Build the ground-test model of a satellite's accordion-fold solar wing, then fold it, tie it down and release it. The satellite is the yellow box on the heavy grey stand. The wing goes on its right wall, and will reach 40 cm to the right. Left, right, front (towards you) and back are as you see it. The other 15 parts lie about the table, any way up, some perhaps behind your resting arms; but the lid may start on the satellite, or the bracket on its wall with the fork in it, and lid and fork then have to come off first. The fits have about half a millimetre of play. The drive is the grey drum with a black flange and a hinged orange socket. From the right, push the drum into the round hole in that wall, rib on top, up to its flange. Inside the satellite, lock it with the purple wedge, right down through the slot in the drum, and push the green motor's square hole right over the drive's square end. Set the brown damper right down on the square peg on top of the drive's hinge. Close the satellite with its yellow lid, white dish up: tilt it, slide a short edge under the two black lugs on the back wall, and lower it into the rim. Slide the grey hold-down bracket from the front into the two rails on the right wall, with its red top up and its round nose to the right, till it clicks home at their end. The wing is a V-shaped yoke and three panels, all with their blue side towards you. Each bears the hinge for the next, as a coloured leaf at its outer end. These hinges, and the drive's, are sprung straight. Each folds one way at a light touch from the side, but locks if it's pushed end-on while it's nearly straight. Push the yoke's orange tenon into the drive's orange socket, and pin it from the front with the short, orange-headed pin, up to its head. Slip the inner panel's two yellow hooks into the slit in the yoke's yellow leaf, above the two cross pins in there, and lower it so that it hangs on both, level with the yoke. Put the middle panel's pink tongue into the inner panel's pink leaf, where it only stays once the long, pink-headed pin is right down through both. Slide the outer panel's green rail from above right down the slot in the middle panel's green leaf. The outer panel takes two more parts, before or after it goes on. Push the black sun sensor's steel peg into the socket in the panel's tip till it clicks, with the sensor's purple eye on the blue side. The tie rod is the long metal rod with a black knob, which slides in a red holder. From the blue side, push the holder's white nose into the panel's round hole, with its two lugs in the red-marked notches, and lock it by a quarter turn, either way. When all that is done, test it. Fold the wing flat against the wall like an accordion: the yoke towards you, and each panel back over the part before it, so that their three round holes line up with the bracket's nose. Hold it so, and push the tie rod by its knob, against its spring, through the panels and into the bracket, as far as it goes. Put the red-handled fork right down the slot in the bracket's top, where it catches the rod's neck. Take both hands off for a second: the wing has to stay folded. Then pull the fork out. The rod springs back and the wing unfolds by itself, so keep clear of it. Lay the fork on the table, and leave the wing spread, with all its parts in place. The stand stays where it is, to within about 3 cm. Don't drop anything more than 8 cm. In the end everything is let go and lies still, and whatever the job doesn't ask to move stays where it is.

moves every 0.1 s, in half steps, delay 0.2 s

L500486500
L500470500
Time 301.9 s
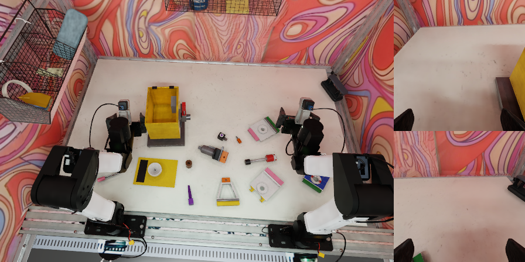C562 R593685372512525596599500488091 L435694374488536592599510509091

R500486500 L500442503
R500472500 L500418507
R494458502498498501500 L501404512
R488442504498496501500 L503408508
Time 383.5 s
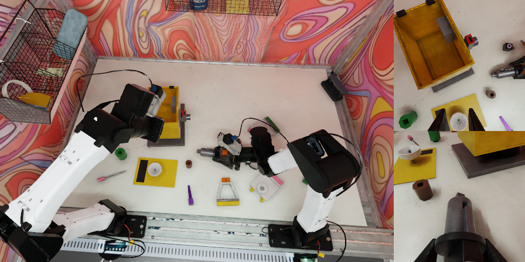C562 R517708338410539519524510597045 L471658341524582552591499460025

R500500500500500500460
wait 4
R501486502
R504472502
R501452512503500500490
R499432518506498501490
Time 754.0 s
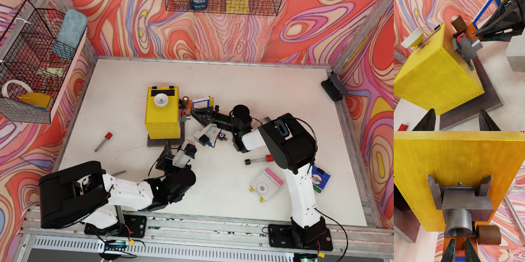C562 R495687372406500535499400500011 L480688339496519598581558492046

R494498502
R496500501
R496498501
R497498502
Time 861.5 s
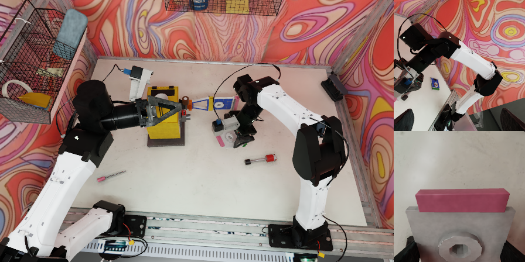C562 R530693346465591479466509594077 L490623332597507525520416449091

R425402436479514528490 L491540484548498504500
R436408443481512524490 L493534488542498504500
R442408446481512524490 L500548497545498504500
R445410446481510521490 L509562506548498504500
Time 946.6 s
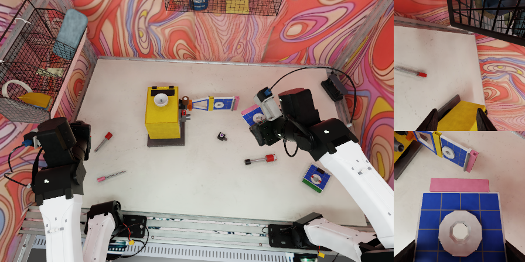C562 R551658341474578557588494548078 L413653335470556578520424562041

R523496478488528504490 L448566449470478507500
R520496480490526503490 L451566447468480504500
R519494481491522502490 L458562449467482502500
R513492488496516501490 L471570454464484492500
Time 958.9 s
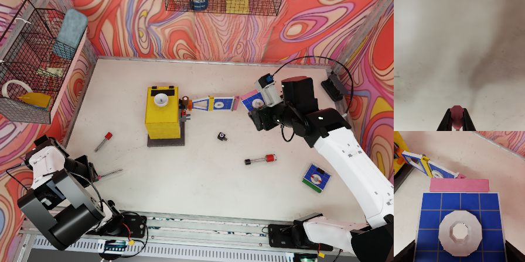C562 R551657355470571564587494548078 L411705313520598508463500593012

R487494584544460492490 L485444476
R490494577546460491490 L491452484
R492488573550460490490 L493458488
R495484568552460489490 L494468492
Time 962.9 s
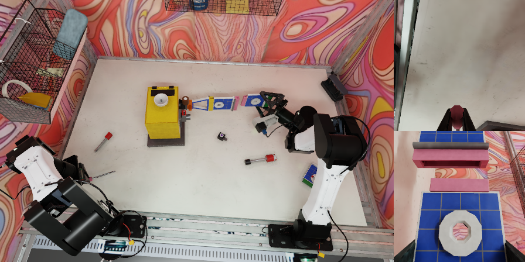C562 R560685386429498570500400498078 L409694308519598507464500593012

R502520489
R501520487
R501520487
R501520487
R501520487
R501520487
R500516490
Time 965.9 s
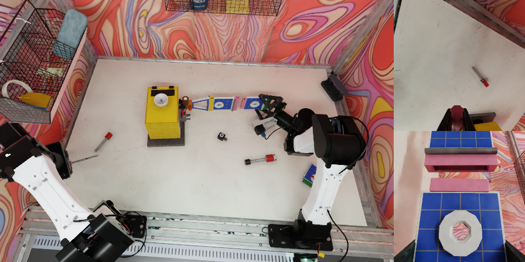C562 R560688384429500571500400500078 L400669314483593533467463587012

L494386502533492538490
L502384496534492537490
L507382490536492536490
L512392499532502533490
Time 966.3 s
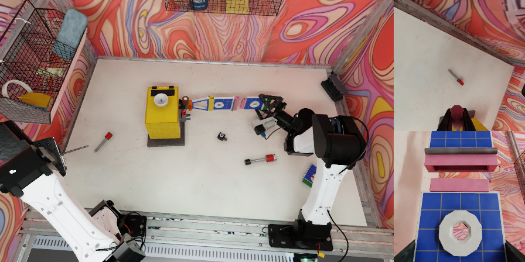C562 R560688384429500571500400500078 L400651314464580547474442578012

L516400511528512531490
L517432540515530524490
L512460561504540519490
L511480576496546518490
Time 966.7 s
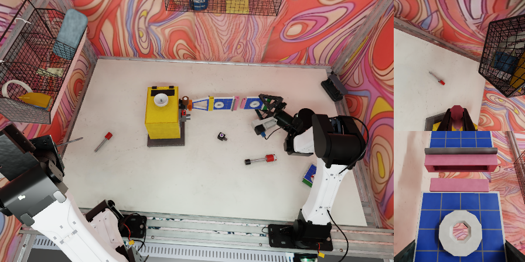C562 R560688384429500571500400500078 L404636312454566559486429569012

L514486589493552518490
L519484593496554518490
L522478591500554520490
L530476587503554520490
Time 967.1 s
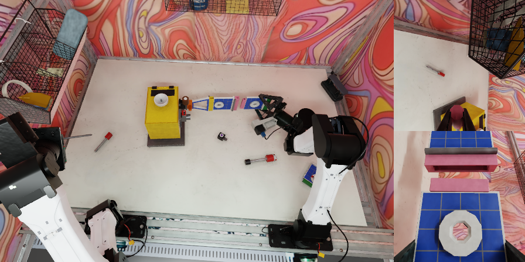C562 R560688384429500571500400500078 L408637320465569564504433575012

L535476588504556519490
L542478588504556519490
L547480587506556518490
L553484585506556518490
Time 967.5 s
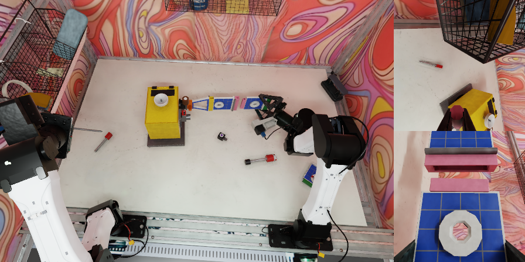C562 R560688384429500571500400500078 L413638330478572566527440575012

L554486584509556518490
L561486582509556518490
L565488581510556517490
L573488578511556514490
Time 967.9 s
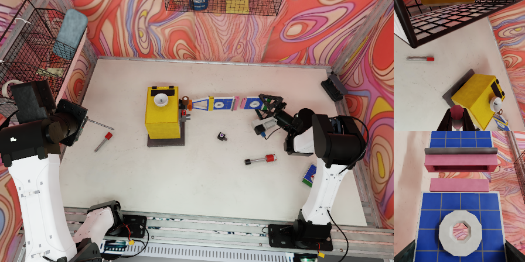C562 R560688384429500571500400500078 L421640339492575565550446568012

L576492576511556514490
L581490569512556513490
L584490567512556513490
L589496564512556513490
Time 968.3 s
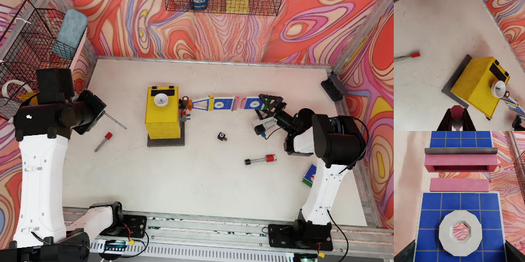C562 R560688384429500571500400500078 L432644347505579562569453554012

L592498561514556512490
L568490549515542507490
L569490546515542507490
L578492545515544507490
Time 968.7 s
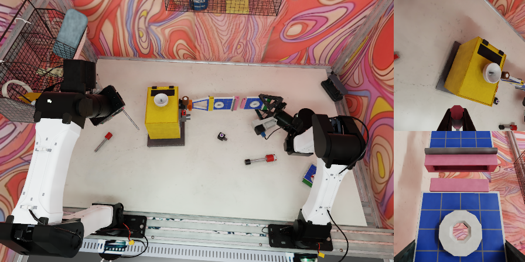C562 R560688384429500571500400500078 L444648352516581556584458535012

L570490541515538504490
L580498538512540503490
L583498536514542505490
L575494534514538502490
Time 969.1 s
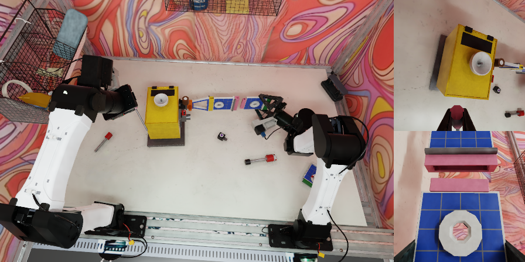C562 R560688384429500571500400500078 L453651355523582552590462520012

L583500531514540502490
L587502528514542502490
L579498526516538501490
L587502523514542502490
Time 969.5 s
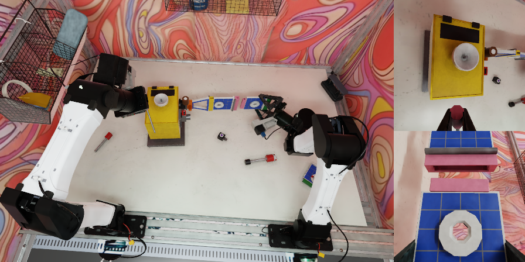C562 R560688384429500571500400500078 L462654356529584547594465504012

L590502521516542501490
L584500520514538499490
L592504514514540499490
L593506511513542498490
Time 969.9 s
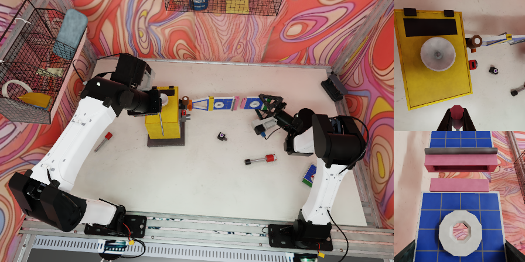C562 R560688384429500571500400500078 L473657356534585541594469486012

L588502512513538498490
L592506507513540498490
L596508502513542498490
L590506501512540496490
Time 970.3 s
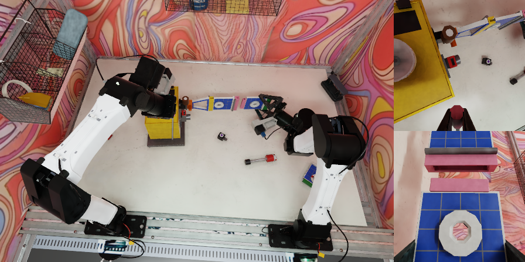C562 R560688384429500571500400500078 L483661354538586534591472470012

L594510496512542496490
L596512492512542496490
L591508492512540496490
L595510487511542494490
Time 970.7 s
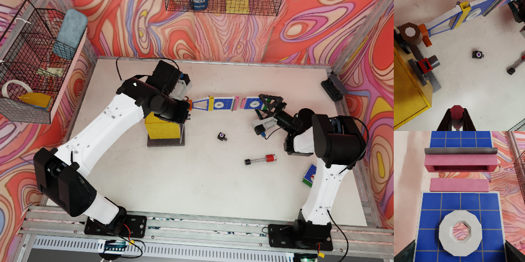C562 R560688384429500571500400500078 L493665351541587527585475454012

L595514484511542494490
L591512482510540493490
L600514494514540489490
L606512512518538487490
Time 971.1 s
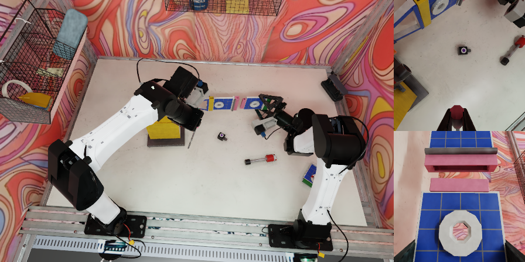C562 R560688384429500571500400500078 L503670346543588520576477439012

L603508521521534485490
L594502547523528481490
L580494568525520477490
L575486581527516475490
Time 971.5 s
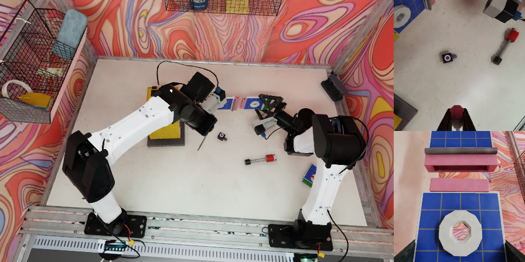C562 R560688384429500571500400500078 L514674346545588516565480427012

L560484565523512478490
L552484561522510479490
L548484554520510480490
L549486556519510481490
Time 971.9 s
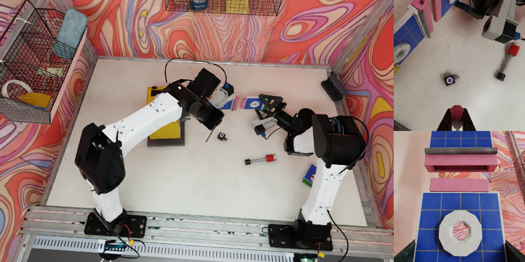C562 R560688384429500571500400500078 L520675354551584520560482422012

L546488553517508483490
L540488540515508484490
L538486534514508485490
L537486533514508485490
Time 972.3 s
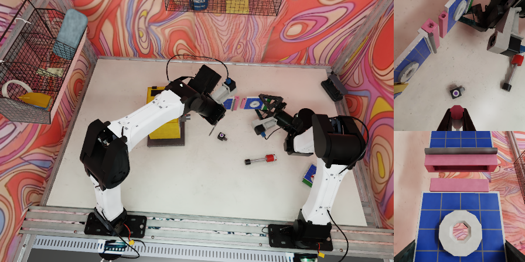C562 R560688384429500571500400500078 L523676360554581524558484420012

L538488534514506485490
L535490534514506485490
L535488534512506486490
L535488534512506486490
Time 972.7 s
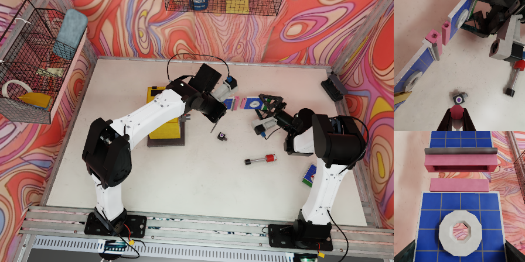C562 R560688384429500571500400500078 L525675362556579525557486419012

L531488529511506487490
L531488522511506487490
L529488519508506487490
L527486517508506487490
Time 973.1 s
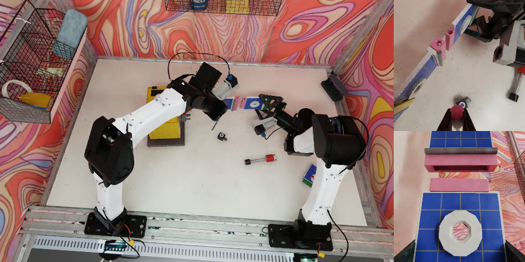C562 R560688384429500571500400500078 L525676365556578527557487419012

L526488515509506488490
L526488515509506488490
L528488514509506488490
L526490515507506490490
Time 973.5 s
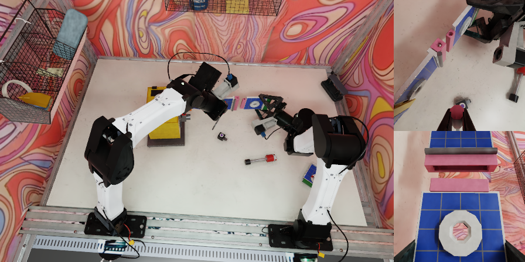C562 R560688384429500571500400500078 L526675365557578527557486419012

L525490514507506490490
L525490514507506490490
L525490514507506490490
L525490514507506490490
L525490514507506490490
L524492512506504491490
L518492511504504492490
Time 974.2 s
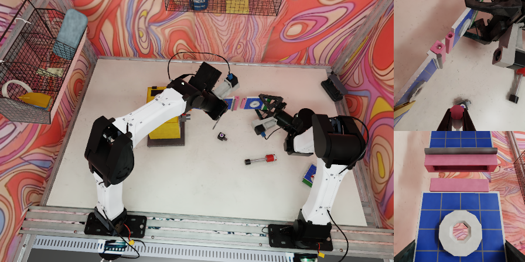C562 R560688384429500571500400500078 L526675365558577527556487418012

L512492506504502495490
L508492504
L505494504
L504496502
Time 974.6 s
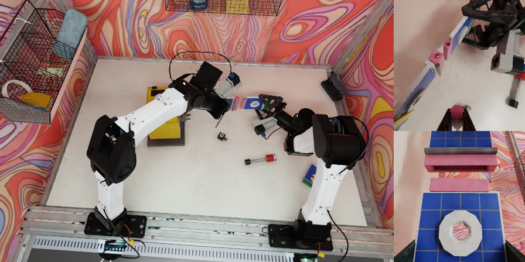C562 R560688384429500571500400500078 L528675367561575527554486417012

L504496502
L504496502
L504496502
L504496502
L504496502
L503496500
L503496500
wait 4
R496500501
R493498500502500499490
R490498500
R488498501
R488500501
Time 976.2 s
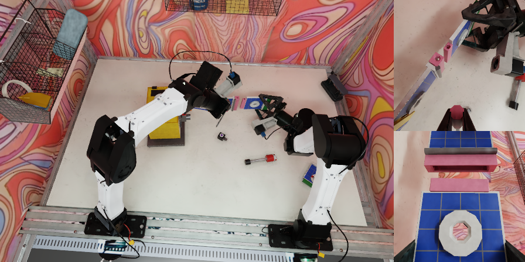C562 R560687384429500571500400500078 L529674367561574528554487417012

R490500500
R491500502
R493500500
R493502500
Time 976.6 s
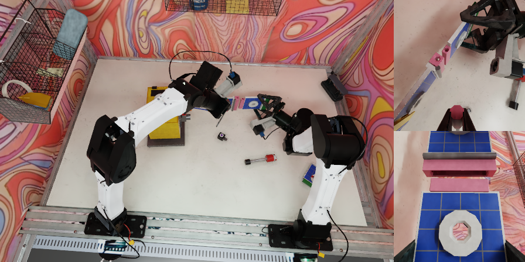C562 R558687384429500570500400499078 L529674367561574528554487417012

R493502500
R496502501
R496502501
hold
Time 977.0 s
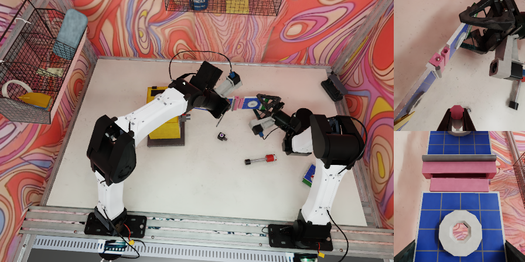C562 R557687384429500570500400499078 L529674367561574528554487417012

hold
hold
hold
hold
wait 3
